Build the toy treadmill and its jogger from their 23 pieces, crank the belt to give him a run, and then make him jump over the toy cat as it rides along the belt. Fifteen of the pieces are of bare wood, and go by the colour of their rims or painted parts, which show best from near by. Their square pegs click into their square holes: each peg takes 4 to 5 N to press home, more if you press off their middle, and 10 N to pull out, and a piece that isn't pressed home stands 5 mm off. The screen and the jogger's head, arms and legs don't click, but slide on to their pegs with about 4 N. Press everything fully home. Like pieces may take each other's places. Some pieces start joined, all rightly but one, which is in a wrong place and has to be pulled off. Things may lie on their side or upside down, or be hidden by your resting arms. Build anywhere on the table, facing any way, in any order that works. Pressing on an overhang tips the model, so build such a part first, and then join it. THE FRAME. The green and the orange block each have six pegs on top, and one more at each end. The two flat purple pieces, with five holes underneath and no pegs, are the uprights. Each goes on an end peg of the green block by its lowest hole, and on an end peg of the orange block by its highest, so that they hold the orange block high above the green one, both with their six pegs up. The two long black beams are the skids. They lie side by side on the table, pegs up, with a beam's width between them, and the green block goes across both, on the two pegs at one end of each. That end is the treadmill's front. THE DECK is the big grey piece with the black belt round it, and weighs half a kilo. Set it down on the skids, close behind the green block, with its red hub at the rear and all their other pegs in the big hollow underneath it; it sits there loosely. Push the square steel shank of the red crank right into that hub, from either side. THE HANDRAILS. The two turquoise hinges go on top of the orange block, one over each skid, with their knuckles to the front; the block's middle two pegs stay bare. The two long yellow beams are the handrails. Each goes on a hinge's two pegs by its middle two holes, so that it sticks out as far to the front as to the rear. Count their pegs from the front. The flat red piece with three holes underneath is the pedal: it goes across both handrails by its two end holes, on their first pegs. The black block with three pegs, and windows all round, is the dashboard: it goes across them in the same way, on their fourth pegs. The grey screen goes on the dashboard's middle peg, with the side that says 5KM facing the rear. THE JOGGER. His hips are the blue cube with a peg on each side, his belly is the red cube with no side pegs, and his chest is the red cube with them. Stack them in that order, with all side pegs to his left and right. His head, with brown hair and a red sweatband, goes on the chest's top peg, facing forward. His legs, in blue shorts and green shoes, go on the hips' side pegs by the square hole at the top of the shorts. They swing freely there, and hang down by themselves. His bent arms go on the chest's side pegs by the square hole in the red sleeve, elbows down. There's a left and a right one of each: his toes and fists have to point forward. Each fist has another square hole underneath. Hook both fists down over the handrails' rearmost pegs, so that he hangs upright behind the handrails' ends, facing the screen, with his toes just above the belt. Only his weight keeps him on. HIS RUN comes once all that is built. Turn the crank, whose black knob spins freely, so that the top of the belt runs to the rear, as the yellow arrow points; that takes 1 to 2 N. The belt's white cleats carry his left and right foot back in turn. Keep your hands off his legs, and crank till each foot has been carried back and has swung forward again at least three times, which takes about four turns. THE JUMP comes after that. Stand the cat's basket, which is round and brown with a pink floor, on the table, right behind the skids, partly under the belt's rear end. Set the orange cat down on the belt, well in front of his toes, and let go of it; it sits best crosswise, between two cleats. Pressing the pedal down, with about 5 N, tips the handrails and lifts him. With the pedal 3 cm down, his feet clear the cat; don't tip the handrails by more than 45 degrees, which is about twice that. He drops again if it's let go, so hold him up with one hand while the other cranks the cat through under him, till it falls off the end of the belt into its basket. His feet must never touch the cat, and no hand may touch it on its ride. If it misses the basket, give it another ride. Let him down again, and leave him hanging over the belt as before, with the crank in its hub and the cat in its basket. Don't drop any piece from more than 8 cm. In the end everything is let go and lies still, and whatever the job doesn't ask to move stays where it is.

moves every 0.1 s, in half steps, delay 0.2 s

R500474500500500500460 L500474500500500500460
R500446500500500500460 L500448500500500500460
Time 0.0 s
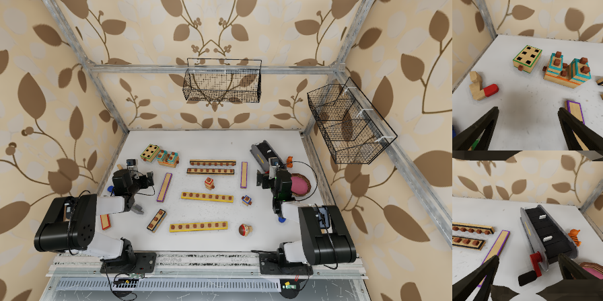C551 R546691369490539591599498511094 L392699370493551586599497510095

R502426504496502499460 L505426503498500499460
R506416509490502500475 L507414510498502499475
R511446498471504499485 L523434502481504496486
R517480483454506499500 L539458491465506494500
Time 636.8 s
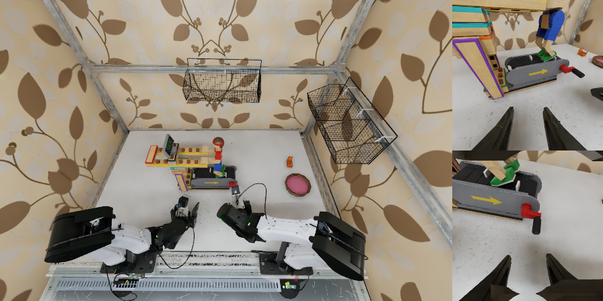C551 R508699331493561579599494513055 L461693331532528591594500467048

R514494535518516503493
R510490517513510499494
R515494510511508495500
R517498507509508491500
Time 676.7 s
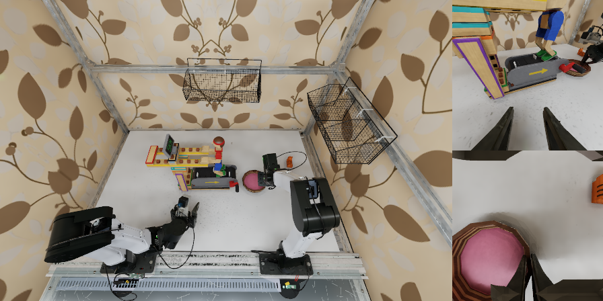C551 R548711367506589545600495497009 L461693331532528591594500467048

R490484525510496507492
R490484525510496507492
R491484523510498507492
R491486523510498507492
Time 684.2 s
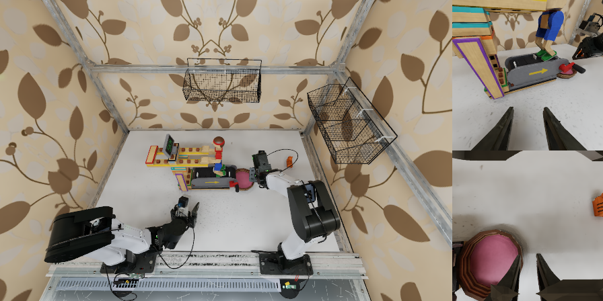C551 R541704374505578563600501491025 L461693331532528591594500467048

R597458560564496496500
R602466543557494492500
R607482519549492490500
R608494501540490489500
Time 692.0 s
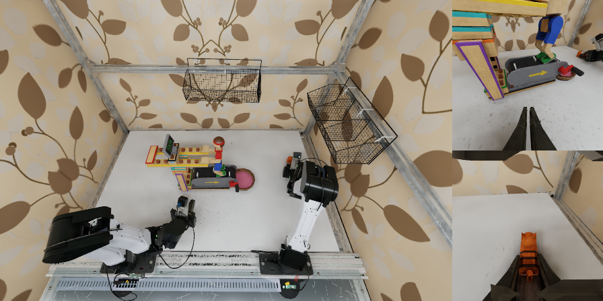C551 R585712394509543590599501489027 L461688332532524592595494469000

R468436480500490490490 L492326553520472423500
R454474475496488488490 L480322549521478426500
R446492469493488485490 L473324545521482429500
R442460488503494485490 L465336549519486442500
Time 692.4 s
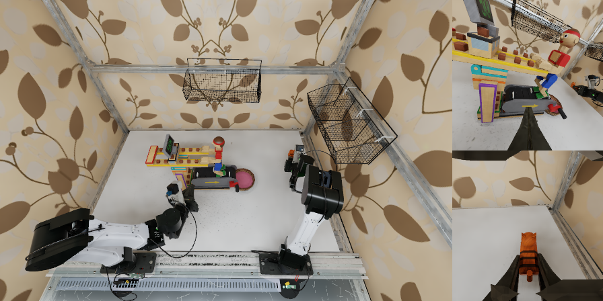C551 R581700393508541591600498492027 L461662340522502597590460481000

R441418510516500484490 L462340554518488451500
R429370523531506488490 L453344552517490463500
R420346526540514492490 L452348547516494470500
R416330518546520498490 L455370539514498480500
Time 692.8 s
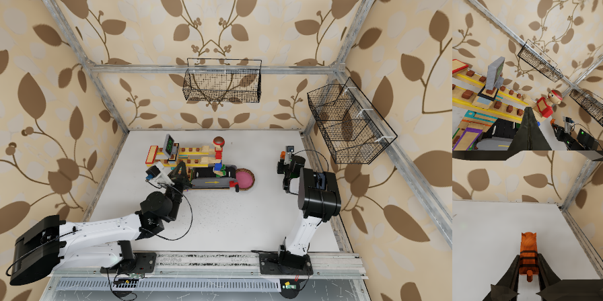C551 R569696393505540592600493497027 L453634349509486599575436484000

R417320512551524504490 L457386536511500488500
R425312495554528514490 L467424553500500507500
R430308482555530519490 L475452570489500522500
R432310461555530527490 L468480590476502527500
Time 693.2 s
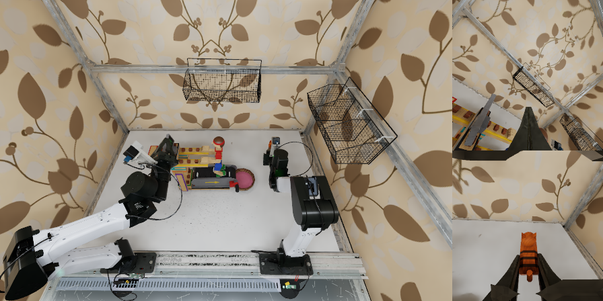C551 R550677396509523597599493493027 L443613356499477597568429483000

R433314445554528534490 L463506604463506528500
R436326425551526542490 L448534601450508516500
R439336410550526548490 L438554591442510503500
R452356402542524552490 L443572563437510485500
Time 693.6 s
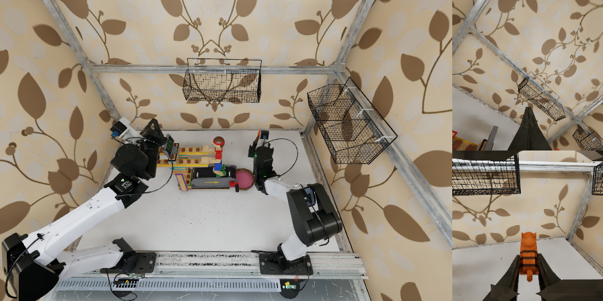C551 R532654390514503599599507485027 L431606371494486599575434495000

R463372400538522554490 L449582540436510472500
R462404395528520554490 L461590509433508457500
R453430390521516557490 L465590490431504446500
R444452375513512561490 L469586468429496437500
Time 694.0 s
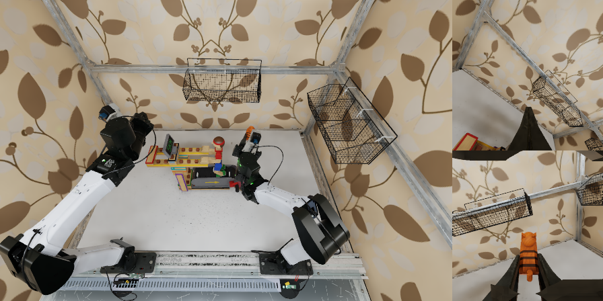C551 R518638376520491598594530484027 L419613380493513599568428515000

R447462364508510565490 L468586452430490433500
R465474387503510554490 L468586438429482430500
R483486417501510543490 L469582426429478430500
R472526439497506522490 L476572417432472430500
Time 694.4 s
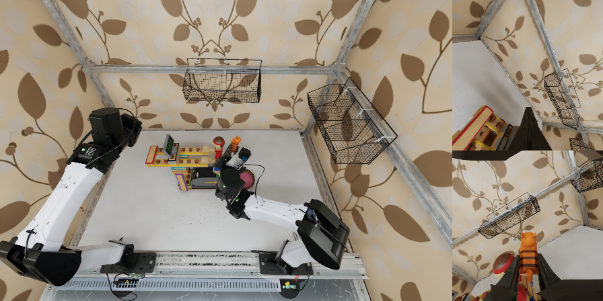C551 R501635356519493598584553487027 L411621376497543590543419540000

R448560446491498509490 L482564408434468431500
R420594443487488491490 L494562422437470440500
R415612444485486480490 L501560440439472447500
R425618461486486465490 L512570462433474450500
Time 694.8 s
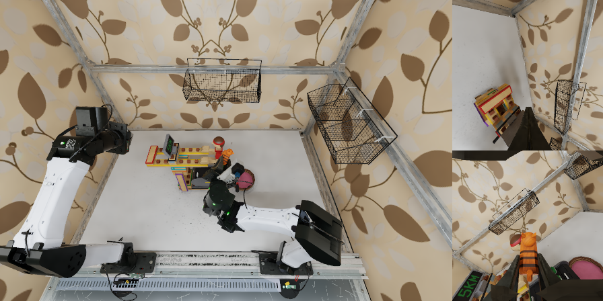C551 R491642346518497598580559487027 L406627365502567574509426567000

R430620477486486451490 L516576474426472449500
R435630491485484438490 L521570481429476455500
R431638493485482428490 L527564480436480462500
R437628495487480429490 L551554494449498478500
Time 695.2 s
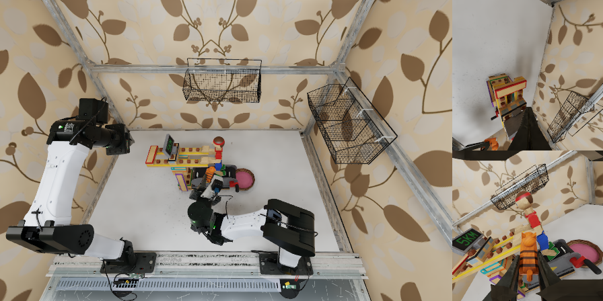C551 R478663341510502600591539490027 L407636365511585552485450585000

R442614498488478435490 L572548517460514491500
R464564526491484457490 L563558515472516495500
R477524553496488478490 L543572501478512497500
R487494550499494492490 L514554483484502498500
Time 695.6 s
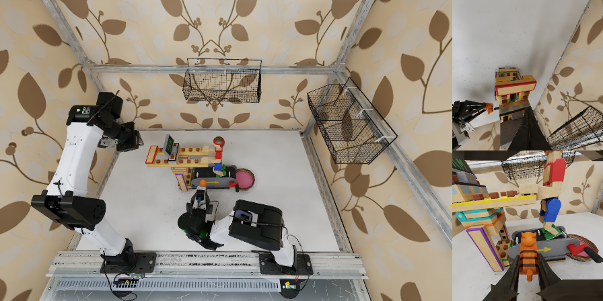C551 R469686340502508600600504498027 L416644370518592534486468594000

R494486535 L503522490
R495488514 L502494494
R493492503 L500492493
R495492504 L500492490
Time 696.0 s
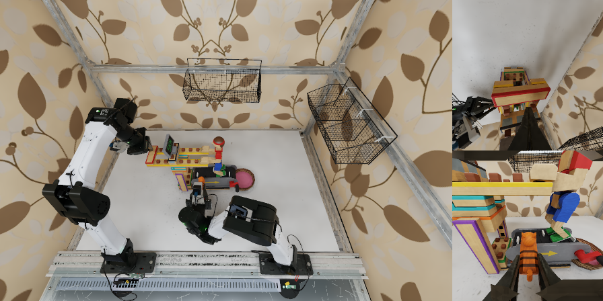C551 R469686346501509600600501499027 L417652369519594528487475596000

R498492503 L499494487
R498492503 L499494487
R498492503 L499494487
R498492503 L499494487
R498492503 L499494487
R498492503 L499494487
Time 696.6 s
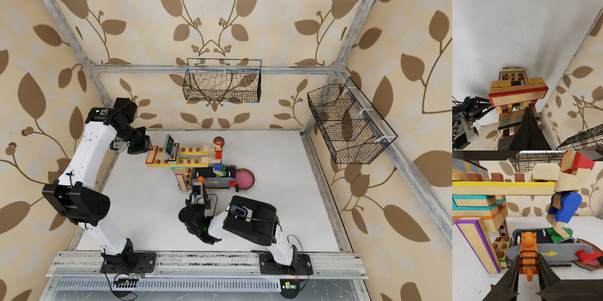C551 R468686346500509600600501500027 L417651369519594528487474596000

R499492504 L499494487
R500492503 L499494487
R500492503 L499494487
R502494501 L499496487
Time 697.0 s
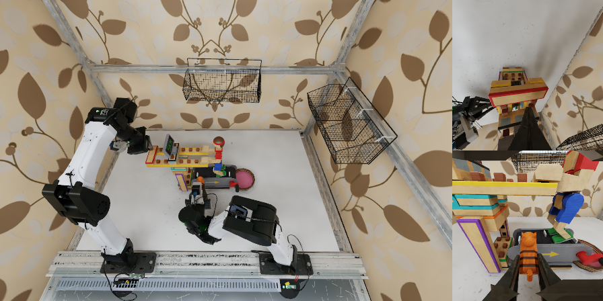C551 R468686346499510600600500501027 L417651369519594528487474596000

R500494503 L500500490
R502492501 L500504490
R503492502 L500504490
R503494502 L501504491
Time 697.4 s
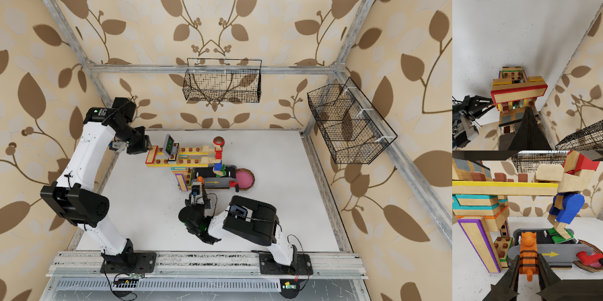C551 R468686346499510600600500501027 L417650369519594529486473595000

R503494502 L501504491
R502494501 L499504492
R503494502 L499504492
R503494502 L499504492
R503494502 L501504491
R503494502 L501504491
R503494502 L500504493
R502494501 L500504493
R502494501 L499504494
R503494524 L499504494
R501496547 L500504493
R499496563 L502504494
R500502569 L502504494
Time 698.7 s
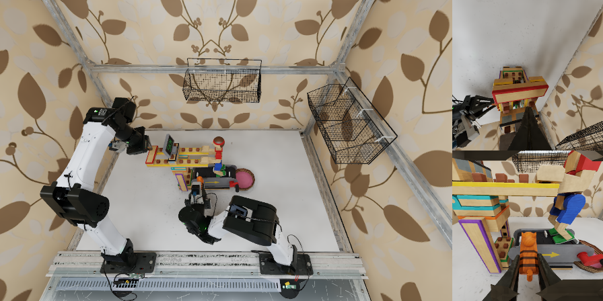C551 R467685348499509600600501501027 L417650369519594529486473595000

R498508545 L501502496
R494510535 L499502494
R495508531 L499502494
R494506533 L501502496
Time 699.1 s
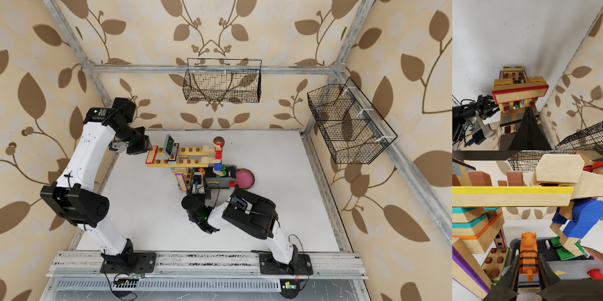C551 R468685358501509600600501499027 L417650368519594529486474595000

R497506525 L501502496
R499508522 L501502496
R499510519 L501502496
R499512519501498498490 L501502496
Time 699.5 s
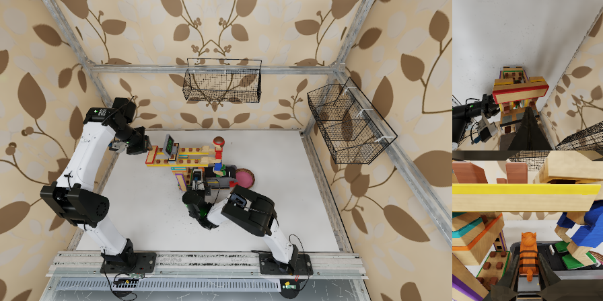C551 R467685362499509600600501500027 L417650368519594529486474595000

R500510517 L501502496
R501514513
R500514510
R500512507
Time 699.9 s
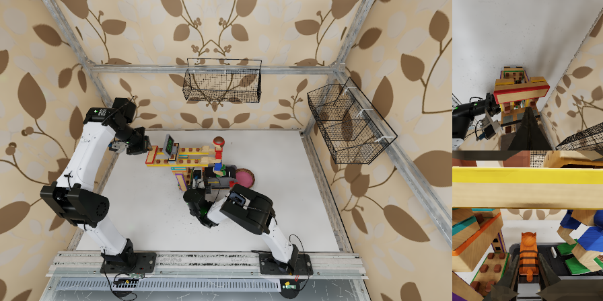C551 R467686363499509600600500501027 L417650368519594528486474596000

R500510507
R501506506
R501504506
R504506505
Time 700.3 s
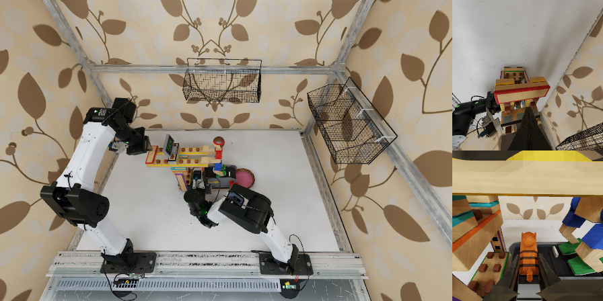C551 R467687364498509600600500502027 L417650368519594528486474596000

R504506505
R504506505
R504506505
R502506504
R502506504
R502506504
R502506504
R504506505
R502506504
R503504502
hold
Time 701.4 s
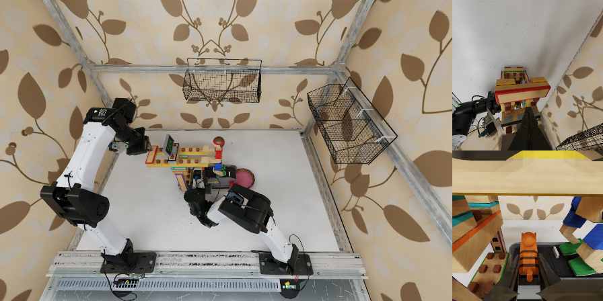C551 R467688364498509600600500502027 L417651368519594528486475596000

hold
R502502501500500500514
R502502501500500500514
R502502501500500500512
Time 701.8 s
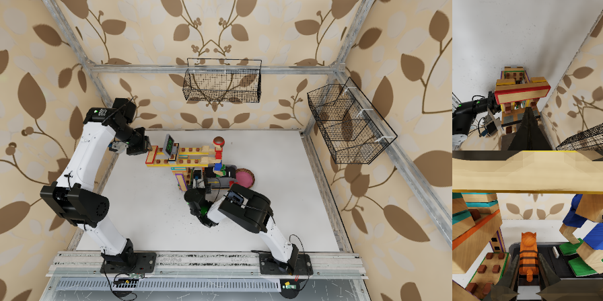C551 R467688365499509600600500501028 L417651368519594528486475596000

hold
R502504501
R502504501
R500504500
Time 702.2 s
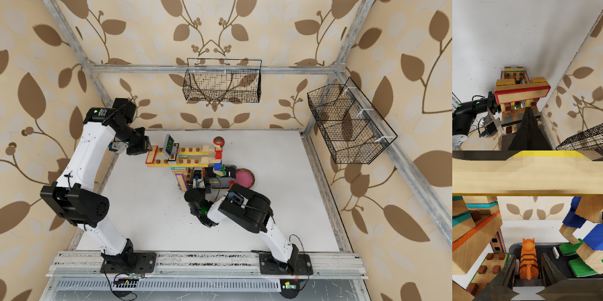C551 R467688365499509600600501501040 L417651368519594528486475596000

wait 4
R500500473
R499498446
R504494405
R505486369
R516466384499502504500
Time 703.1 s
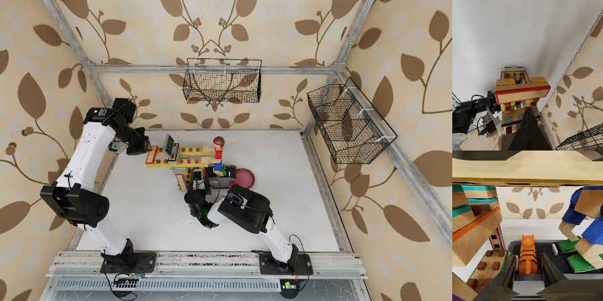C551 R467690362498510600600499502040 L417651368519594528486475596000

R531456419497506508500
R563454459490508507500
R588460479482506502500
R615478484472502497500
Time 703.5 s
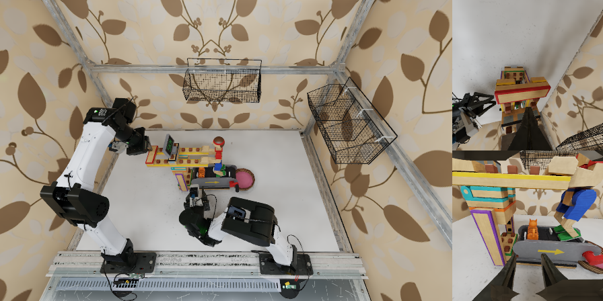C551 R467686344494511599600499506040 L417651368519594528486475596000

R625494483466500496500
R641526475457502494500
R647550462450502491500
R648570454447504492500
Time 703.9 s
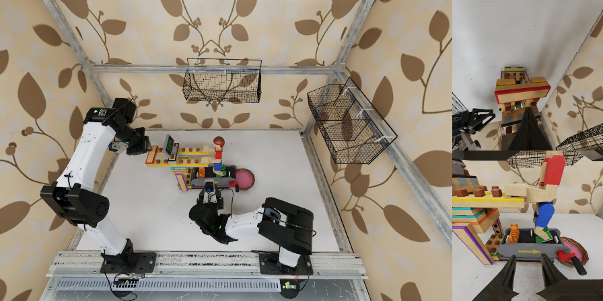C551 R485679342495523597600502505040 L417651368519594528486475596000

R646580450447508492500
R604580478461506492500
R562574510474504491500
R527554514485500494500
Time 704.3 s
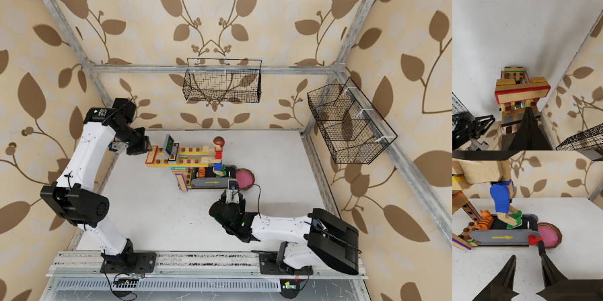C551 R506686338498544590600502501040 L417651368519594528486475596000

R505528506492496497500
R500504497
R501500496
R505500493
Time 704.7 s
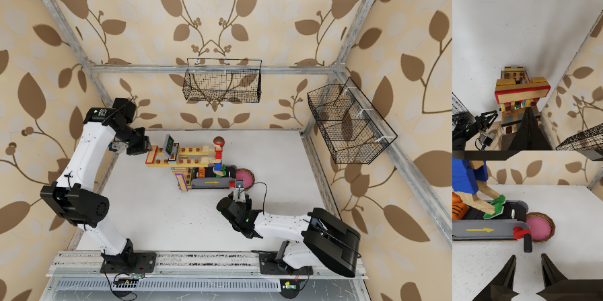C551 R509693340501550586600500500040 L417651368519594528486475596000

R506500495
R508500496
R508500496
R509500494
R509500494
R508500496
R505496496
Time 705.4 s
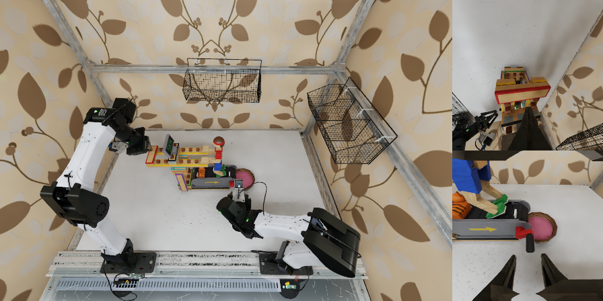C551 R509693340500551586600500501040 L417651368519594528486475596000

R505496496
R507496497
R507496497
R507496497
R505496496
R507496497
R507496497
R507496497
R505496496
R505496496
R507498497
R507498497
R507498497
R507496497
R507496497
R504506512
R503514524
R500518524
R500520524
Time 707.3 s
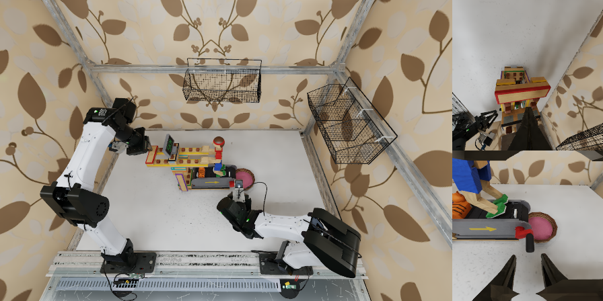C551 R509694341500550586600500500040 L417651368519594528486475596000

R498514520
R498510520
R497510518
R498510516
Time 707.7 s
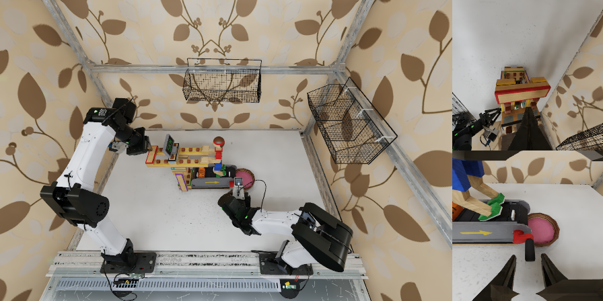C551 R509696345500551586600499500040 L417651368519594528486475596000

R500510517
R500510517
R499506512
R498504506
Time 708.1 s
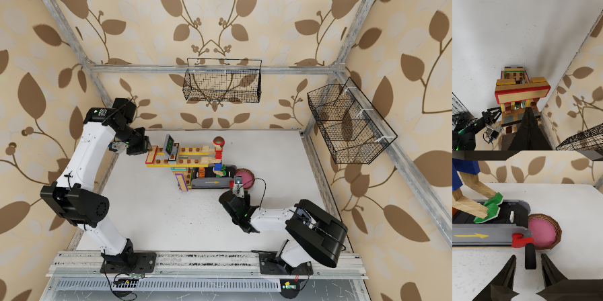C551 R509698348500551586600499500040 L417651368519594528486475596000

hold
R499502502500498503460
R502502501500500500460
R502504501500500500482
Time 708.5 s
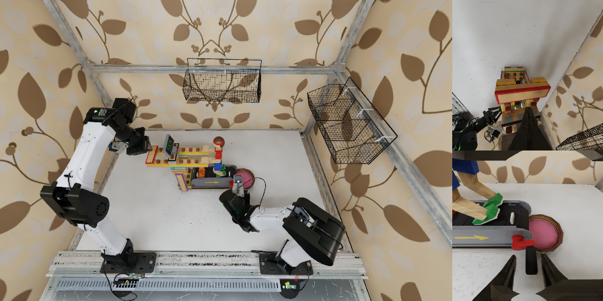C551 R509698349500550587600500501018 L417651368519594528486475596000

R498502499499498502485
R498502499499498502485
R498502499499498502485
hold
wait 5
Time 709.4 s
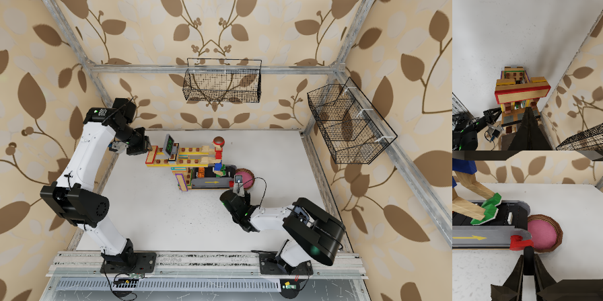C551 R509698349500550586600500501016 L417651368519594528486475596000

hold
L499522502
L496546502
L493550503499500502500
L490540510500500500500
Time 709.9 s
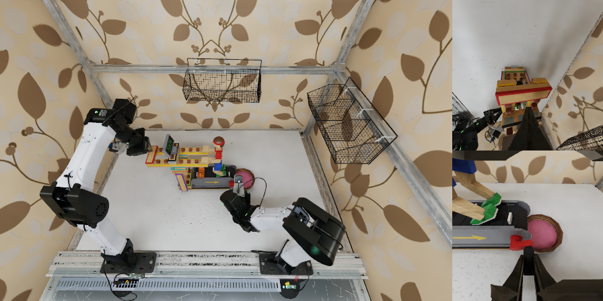C551 R509698349499550586600500501016 L417654366519595526486477596000

L491528513
L491534513
L491540513
L489544512
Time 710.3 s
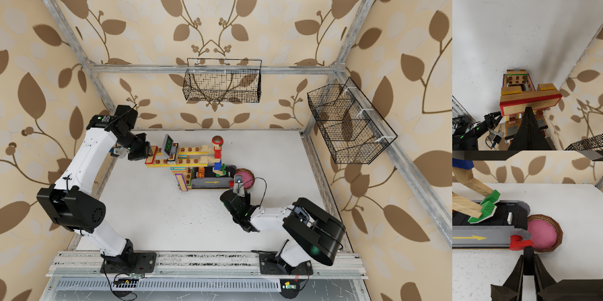C551 R509698349499550586600500501016 L417657366518594527486475596000

L492546511
L494544513
L495540511
L497536510
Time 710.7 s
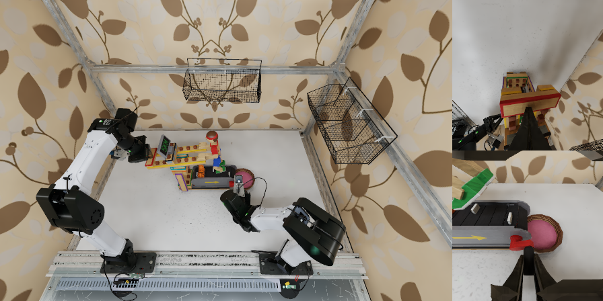C551 R509698349499550586600500501016 L415661366518595526485476596000

L497534510
L499534512
L499536512
L500534510
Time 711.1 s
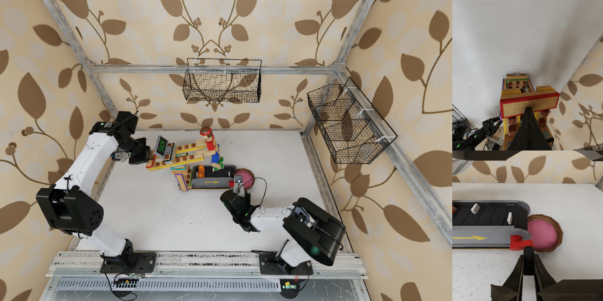C551 R509698349499550586600500501016 L415664366518595527485476596000

L500528510
L500520510
L500518510
L500516510
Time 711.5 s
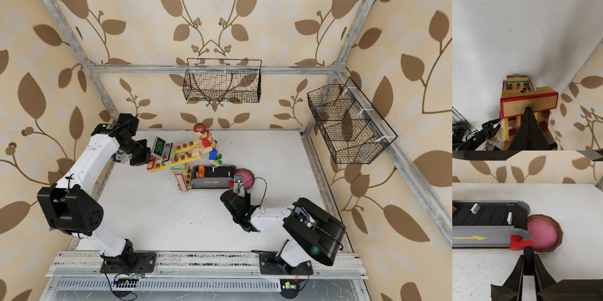C551 R509698349499550586600500501016 L415666366518595526485476596000

L500516510
L500516510
L500516510
L500516510
L500516510
L501514508
